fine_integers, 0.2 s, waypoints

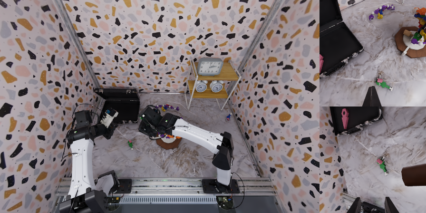R 246 144 214, 32 51 -80, -14 -81 -57, 29. L 257 290 239, 62 -45 -64, -59 -80 0, 0. Camera -129 62 879, 64 -2 -77, 0 -100 2
24605,14436,21423,-25199,3093,-3591,2903,25665,28964,23857,25003,-8258,11650,0

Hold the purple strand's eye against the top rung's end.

26304,14903,24221,-24068,3442,-3317,2992,25672,28990,23862,25021,-8259,11652,0
